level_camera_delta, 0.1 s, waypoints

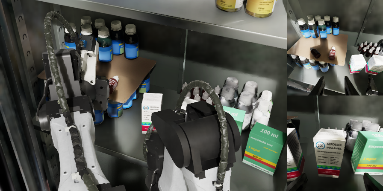R 103 648 663, 39 11 92, 92 -7 -38, 93. L -107 475 653, 19 37 91, 98 0 -20, 35. Camera 709, 0 62 79, 100 0 0

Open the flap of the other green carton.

R550490480505495506501 L500500500500500500501
